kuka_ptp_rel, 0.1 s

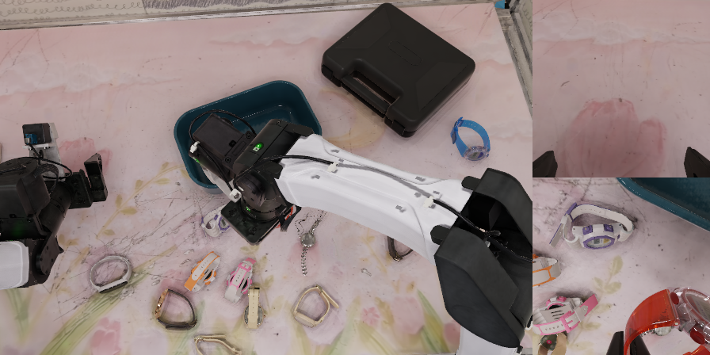R joints 50 108 84 -59 2 7, 246 -15 95, 9 8 -99, 68 -73 1, 4. L joints -1 92 23 39 -2 -1, 380 304 61, 86 2 -52, 3 -100 1, 89. Camera -20 -24 813, 42 -1 -91, -6 -100 -2

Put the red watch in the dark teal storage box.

R: GRIP(0.0)
